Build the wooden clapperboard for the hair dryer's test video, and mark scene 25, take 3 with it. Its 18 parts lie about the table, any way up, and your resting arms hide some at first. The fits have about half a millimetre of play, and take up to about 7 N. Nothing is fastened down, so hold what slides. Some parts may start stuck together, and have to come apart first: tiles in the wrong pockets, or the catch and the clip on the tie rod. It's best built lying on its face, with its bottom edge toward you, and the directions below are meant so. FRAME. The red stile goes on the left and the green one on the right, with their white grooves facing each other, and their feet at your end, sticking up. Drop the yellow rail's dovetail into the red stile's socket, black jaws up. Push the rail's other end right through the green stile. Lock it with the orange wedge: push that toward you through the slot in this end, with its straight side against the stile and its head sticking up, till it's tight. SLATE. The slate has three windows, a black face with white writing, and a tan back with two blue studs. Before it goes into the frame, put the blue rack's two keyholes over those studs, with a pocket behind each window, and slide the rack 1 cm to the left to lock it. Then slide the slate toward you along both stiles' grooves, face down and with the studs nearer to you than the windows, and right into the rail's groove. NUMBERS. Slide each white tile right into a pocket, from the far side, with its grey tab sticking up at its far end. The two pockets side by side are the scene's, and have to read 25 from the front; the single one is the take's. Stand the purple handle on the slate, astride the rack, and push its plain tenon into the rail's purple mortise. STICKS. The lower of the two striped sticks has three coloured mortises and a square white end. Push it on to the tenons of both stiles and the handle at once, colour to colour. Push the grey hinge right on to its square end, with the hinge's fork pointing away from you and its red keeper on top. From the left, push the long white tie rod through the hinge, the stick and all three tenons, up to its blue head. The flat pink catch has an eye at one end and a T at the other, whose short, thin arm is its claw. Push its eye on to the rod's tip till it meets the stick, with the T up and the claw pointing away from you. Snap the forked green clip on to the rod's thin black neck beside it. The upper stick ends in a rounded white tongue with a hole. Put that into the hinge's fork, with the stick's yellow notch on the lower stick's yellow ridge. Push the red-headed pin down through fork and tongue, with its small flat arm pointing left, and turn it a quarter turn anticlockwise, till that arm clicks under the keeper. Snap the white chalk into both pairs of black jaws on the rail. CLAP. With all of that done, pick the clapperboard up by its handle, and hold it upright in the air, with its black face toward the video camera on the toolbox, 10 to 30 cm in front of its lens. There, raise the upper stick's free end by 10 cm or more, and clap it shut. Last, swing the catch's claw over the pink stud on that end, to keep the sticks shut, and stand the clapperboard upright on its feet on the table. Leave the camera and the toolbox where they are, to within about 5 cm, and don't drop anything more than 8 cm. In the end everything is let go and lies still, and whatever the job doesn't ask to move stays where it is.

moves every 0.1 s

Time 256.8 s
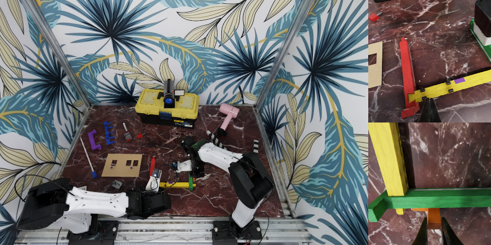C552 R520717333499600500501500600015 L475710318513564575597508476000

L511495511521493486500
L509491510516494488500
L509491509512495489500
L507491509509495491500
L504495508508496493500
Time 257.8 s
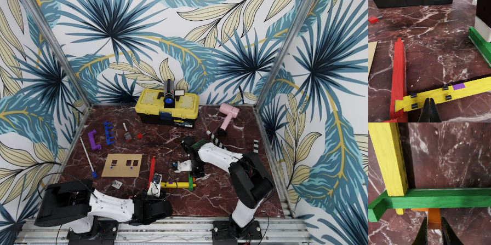C552 R520717333499600500501500600015 L477715319516554583598502480000

L502491506505497496500
L501490506505497497500
L501490506505497497500
L501491506505497497500
L501492505505497497500
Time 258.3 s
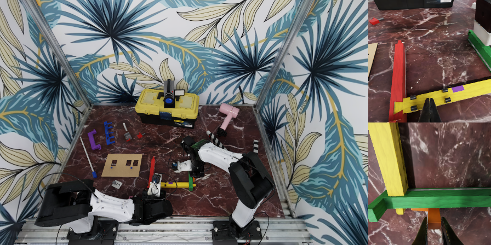C552 R520717333499600500501500600015 L477714320516552584598501481000

L501494504503498498500
L500496502
L500498501
hold
hold
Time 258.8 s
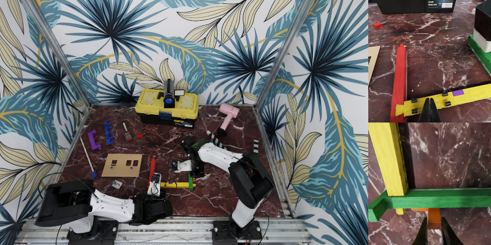C552 R520717333499600500501500600015 L477713321515549586598500482000

hold
L502505500
L502509500
L502512499
L501513499
L500512499
L499511500500500499500
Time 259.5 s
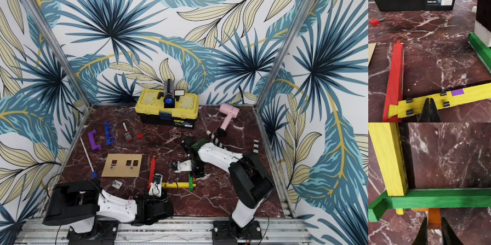C552 R520717333499600500501500600015 L478716321515549586598500482000

L498512499
L498512499
L498510499
L497508500
L496508499
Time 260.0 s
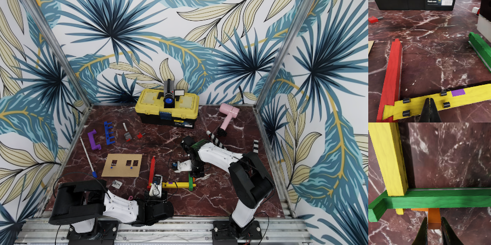C552 R520717333499600500501500600015 L479718321516548586599498483000

L496508498
L496508498498501503500
L496508498498501503500
L496508498498501503500
L497508497498502503500
L496508497498502503500
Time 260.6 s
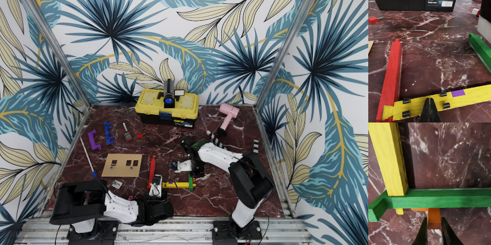C552 R520717333499600500501500600015 L479718321516547587599497483000

L496507497497502503500
L496507498497501503500
L497507497497502504500
L497507497497502504500
L497506497498501503500
L497506498498501503500
L497506498498501503500
L497505498498501503500
L497505498498501503500
L497505498498501503500
L497505498498501503500
L497505497498501503500
L497505498498501503500
L497505498498501503500
R500501497 L497505498498501503500
R499501494500500499490 L498505498498501503500
R498501492500500498490 L497505498498501503500
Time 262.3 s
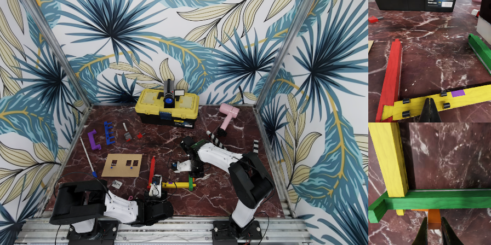C552 R519717333499600500501500600015 L479718321517547587599496483000

R499501491 L497505498498501503500
R502501493 L497505498498501503500
R503502494 L498505498498501503500
R503502494 L497505498498501503500
R503502494 L497505498498501503500
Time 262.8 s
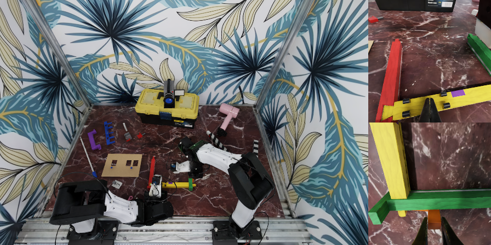C552 R519717333500600501501499600015 L479718321517547587599496483000

R503502494 L497505497498501503500
R503502494 L498505497498501503500
R502502495 L497505498498501503500
R501502496 L497505498498501503500
R501501497 L497505498498501503500
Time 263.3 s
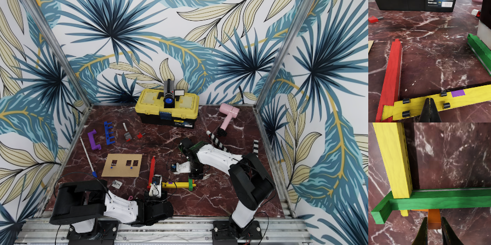C552 R519717331500600501501499600015 L479718321517547587599496483000

R501501498 L497505498498501503500
L497505498498501503500
L497505498498501503500
L497505498498501503500
R499501499499499500490 L497505498498501503500
R499501499498498500490 L497505498498501503500
L497505498498501503500
L497505498498501503500
R498501501 L497505497498501503500
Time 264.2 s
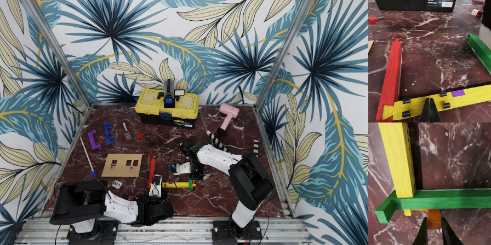C552 R519717330500600499501501600015 L479718321517547587599496483000

R498501502 L498505497498501503500
R498501502 L498505498498501503500
R498501502 L497505498498501503500
R498501502 L497505498498501503500
L497505498498501503500
L497505498498501503500
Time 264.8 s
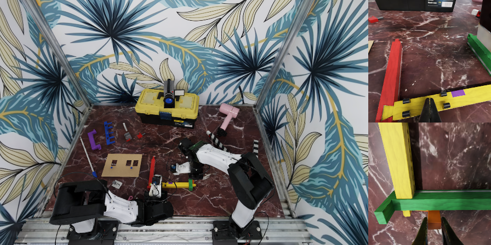C552 R519717331500600499500501600015 L479718321516547587599496483000

L497505498498501503500
L497505498498501503500
L497505498498501503500
L497505498498501503500
R501500498 L497505498498501503500
R501500497 L497505498498501503500
R501500495 L497505498498501503500
R501500494 L498505497498501503500
R501500493 L498505497498501503500
R501500492501501500490 L497505498498501503500
R501500492 L497505498498501503500
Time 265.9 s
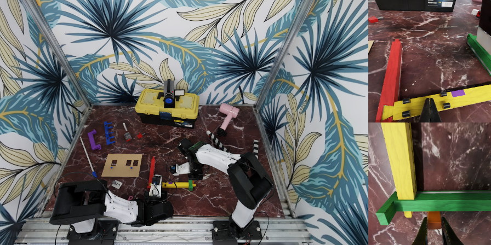C552 R519718330501600498499502600015 L479718321516547587599496483000

R501499493 L497505498498501503500
R502499494 L497505498498501503500
R502499495 L497505498498501503500
R502499495 L497505498498501503500
R502499496 L497505498498501503500
R501499497 L497505498498501503500
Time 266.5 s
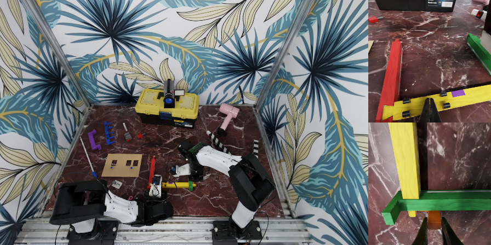C552 R519718329501600499499501600015 L479718321516547587599496483000

L498505498498501503500
L498505498498501503500
L497505498498501503500
L497505498498501503500
L497505498498501503500
L498505498498501503500
R500500498 L498505497498501503500
R500500495 L498505497498501503500
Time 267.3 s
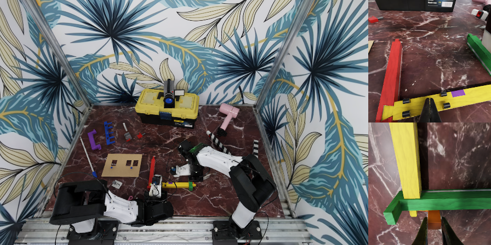C552 R519717328500600499500501600015 L479718321516547587599496483000

R500500495 L497505498498501503500
R500500494500499499490 L497505498498501503500
R500500493 L497505498498501503500
R500500494 L497505498498501503500
R501500496 L497505498498501503500
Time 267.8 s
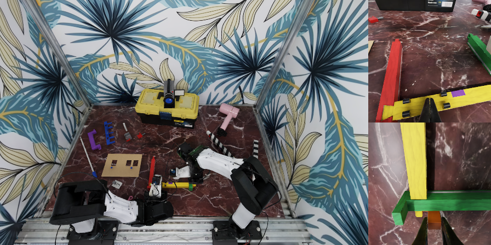C552 R519717326500600500499500600015 L479718321516547587599496483000

R501500497 L497505498498501503500
R501500498 L497505498498501503500
R501500498 L497505498498501503500
R501500498 L497505498498501503500
R501500498 L498505498498501503500
R501500498 L497505498498501503500
R501500498 L498505498498501503500
R501500498 L498505498498501503500
R501500498 L498505498498501503500
R501500498 L498505498498501503500
R501500498 L498505497498501503500
R501500498 L498505497498501503500
R501500499 L497505498498501503500
R501500501500500500490 L497505499498501502500
L497505498498501502500
L498505498498501502500
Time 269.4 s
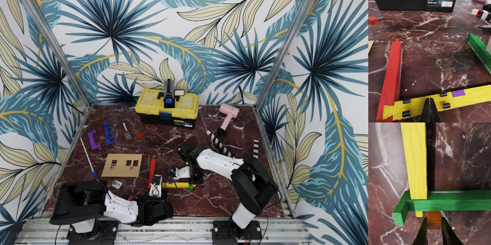C552 R519717326501600500500500600015 L479718321516547587599497483000

R500500501500500500518 L498505497498501502500
R500500501500500500518 L497505498498501502500
R500498501500500500514 L498505498498501502500
R498497503 L497505498498501502500
R498489504 L498505498498501502500
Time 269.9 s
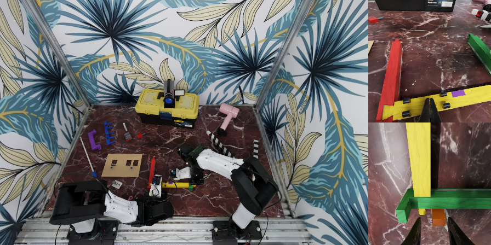C552 R520717325502600498500502600031 L479718321516547587599497483000

R497482505 L498505498498501502500
R496471506502501502500 L498505498498501502500
R495464507503500503500 L498505497498501502500
R500477504501501510500 L498505498498501502500
R505493501498501517500 L498505498498501502500
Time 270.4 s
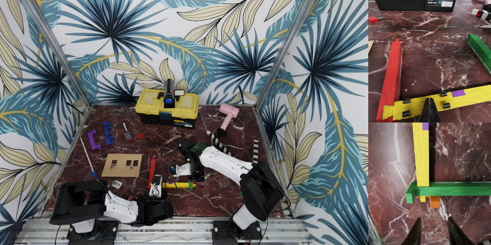C552 R519708325497600500500500600031 L479718321516547587599497483000

R509508499497501521522 L497505498498501502500
R506514501499500522522 L498505497498501502500
R497512504502497521512 L498505498498501502500
R490505509504496517500 L497505498498501502500
R489503512506497516500 L497505498498501502500
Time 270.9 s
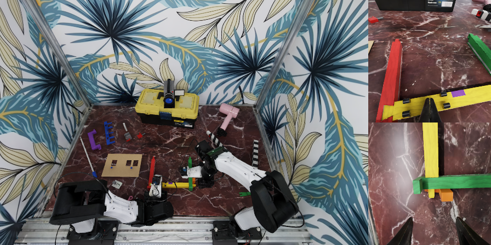C552 R525712322478597495502506600053 L479718321516547587599497483000

R492503512506498515500 L498505498498501502500
R496505509506499515500 L498505498498501502500
R497504510506499514500 L498505498498501502500
R496504510507498515500 L498505497498501502500
R494502510506498512500 L498505497498501502500
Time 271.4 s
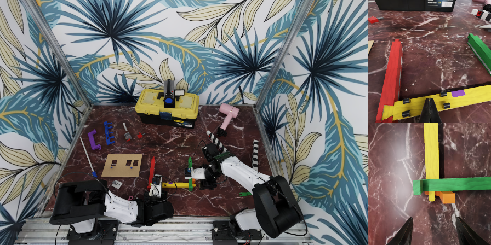C552 R526715321465594497502504600053 L479718321516547587599497483000

R493500510506498508500 L498505498498501502500
R492497511505498506500 L497505498498501502500
R494498511505499505500 L497505498498501502500
R496498510504499504500 L497505498498501502500
R496499509504499503500 L497505498498501502500
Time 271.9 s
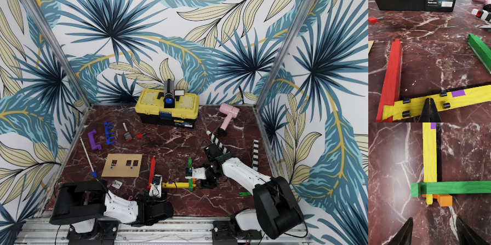C552 R524715322460592499501501600053 L479718321516547587599497483000

R497499507503500502500 L498505498498501502500
R498500505 L498505498498501502500
R499500503 L498505498498501502500
R500501501 L498505498498501502500
L498505497498501502500
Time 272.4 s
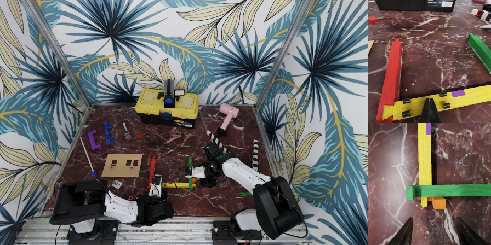C552 R523715324459591502500498600053 L479718321516547587599497483000

R501501499 L498505497498501502500
R501501499 L498505498498501502500
R501501499 L497505498498501502500
R501501499 L497505498498501502500
R501501498 L498505498498501502500
R501501498 L497505498498501502500
R501501498 L498505498498501502500
R499507499 L498505498498501502500
R497512499498501500500 L498505498498501502500
R496512499 L498505498498501502500
R495510502 L498505497498501502500
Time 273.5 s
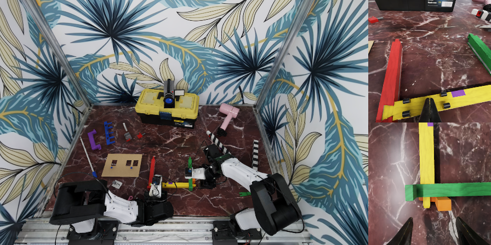C552 R524718323460591499502501600053 L479718321516547587599497483000

R493507504 L498505497498501502500
R492508504 L498505498498501502500
R491509502 L497505498498501502500
R491508502 L497505498498501502500
R492508503 L498505498498501502500
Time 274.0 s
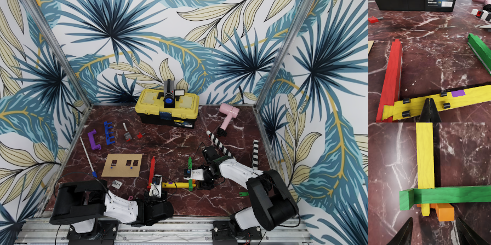C552 R522721323459591500502502600053 L479718321516547587599497483000

R493506503 L497505498498501502500
R494504503 L498505498498501502500
R495502502 L498505498498501502500
R496501502 L498505498498501502500
R496501501 L498505498498501502500
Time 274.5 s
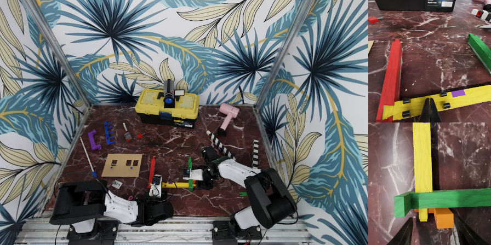C552 R522722324459591500503501600053 L479718321516547587599497483000

R497501501 L498505497498501502500
R497501501 L498505497498501502500
R498501501 L498505498498501502500
L497505498498501502500
L497505498498501502500
